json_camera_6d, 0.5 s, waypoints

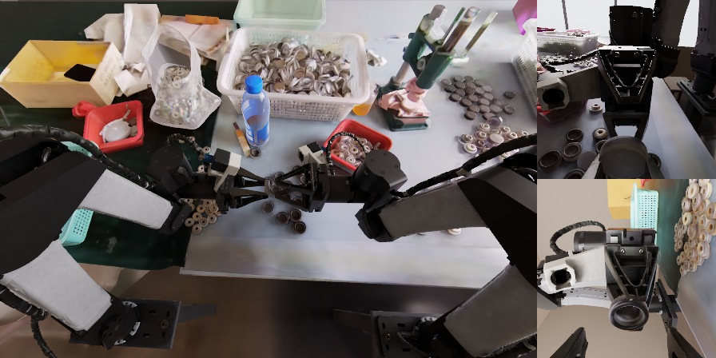R 26 20 466, -100 -1 4, 3 50 86, 60. L -11 21 476, 100 5 -3, -5 85 -52, 29. Camera 550, -2 -47 -88
{"right": {"position": [0.026, 0.020, 0.466], "rotation": [0.027, -0.865, 0.500, 0.030, 0.501, 0.865], "gripper": 0.060}, "left": {"position": [-0.011, 0.021, 0.476], "rotation": [0.001, -0.518, -0.856, -0.052, 0.854, -0.517], "gripper": 0.029}}

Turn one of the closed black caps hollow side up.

{"right": {"position": [0.010, 0.016, 0.467], "rotation": [0.039, -0.871, 0.490, 0.020, 0.491, 0.871], "gripper": 0.060}, "left": {"position": [-0.012, 0.015, 0.471], "rotation": [-0.012, -0.489, -0.872, -0.041, 0.872, -0.488], "gripper": 0.023}}
